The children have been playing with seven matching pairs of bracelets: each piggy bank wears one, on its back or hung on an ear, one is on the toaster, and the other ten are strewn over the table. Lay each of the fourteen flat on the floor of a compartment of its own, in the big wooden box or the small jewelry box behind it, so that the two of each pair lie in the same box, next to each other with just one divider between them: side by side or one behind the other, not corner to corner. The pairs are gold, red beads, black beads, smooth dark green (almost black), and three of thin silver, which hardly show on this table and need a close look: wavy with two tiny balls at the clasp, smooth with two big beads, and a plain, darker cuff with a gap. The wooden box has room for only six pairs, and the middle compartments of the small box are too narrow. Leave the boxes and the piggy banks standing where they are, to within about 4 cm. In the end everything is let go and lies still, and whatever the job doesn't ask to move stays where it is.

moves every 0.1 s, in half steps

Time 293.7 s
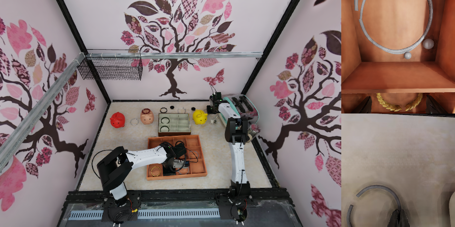C550 R584718435501587550600496505005 L500713315504600503507503400063

R501528482490500500500 L493482497498500502500
R501498492498500500500 L493462497
R501468504506500501500 L495446497
R499448506508500501496 L494440501500498500500
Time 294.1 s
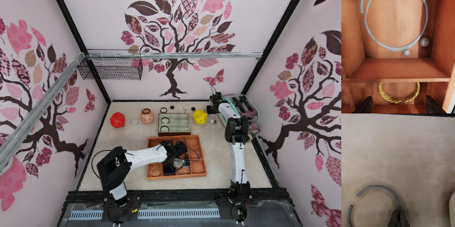C550 R584718435501587550600496505005 L500708315503600503507503400062

R500428510512500500496 L491438506502496498500
R500406512516500501496 L479446530504482497500
R500386514520500500496 L469452552504468499500
R500366514525500502496 L455450589506446499500
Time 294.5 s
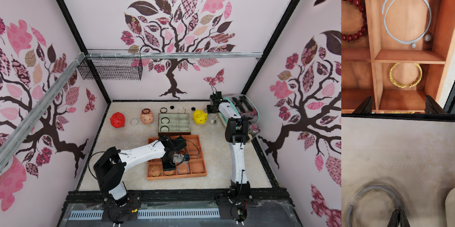C550 R583714435501586551600496505005 L499700320504600504514503401062

R501352516529500501496 L446446611510432500500
R501346516531500501496 L438446631512420500500
R500348514531500501496 L433452638513416502500
R499358504527500501496 L428462645511412504500
